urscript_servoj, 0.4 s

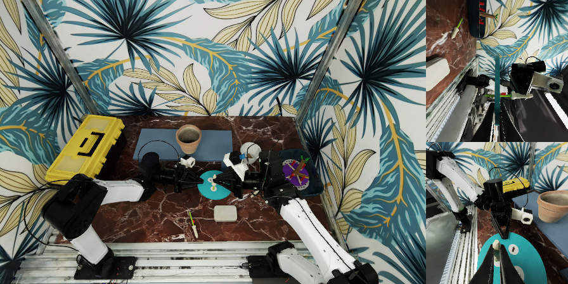R joints 17 57 42 -14 -58 -12, 221 -87 260, 19 95 -26, 94 -25 -21, 10. L joints -32 98 41 54 68 -97, 243 -27 197, -17 -99 -1, 19 -4 98, 6. Camera -115 -56 882, 62 -2 -78, -1 -100 2
servoj([0.2990, 0.9862, 0.7382, -0.2404, -1.0044, -0.2140]) # right
rq_move(227) # right
servoj([-0.5504, 1.7172, 0.7195, 0.9369, 1.1786, -1.6905]) # left
rq_move(239) # left

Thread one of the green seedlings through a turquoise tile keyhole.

servoj([0.2990, 0.9816, 0.7169, -0.1999, -1.0047, -0.2188]) # right
rq_move(255) # right
servoj([-0.5442, 1.7157, 0.7191, 0.9417, 1.1784, -1.6895]) # left
rq_move(255) # left
